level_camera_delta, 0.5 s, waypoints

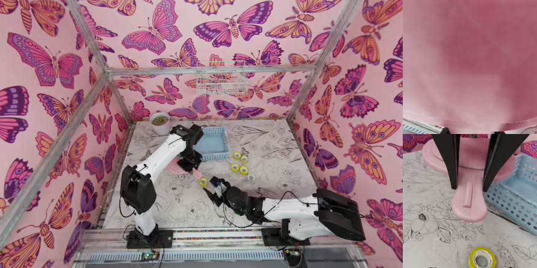R 27 751 314, -67 33 66, 66 -13 74, 56. L -49 727 377, 14 98 -11, 70 -2 71, 32. Camera 895, -1 77 64, 100 1 0

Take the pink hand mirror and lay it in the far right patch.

R496492502501501503499 L499500500500500501468
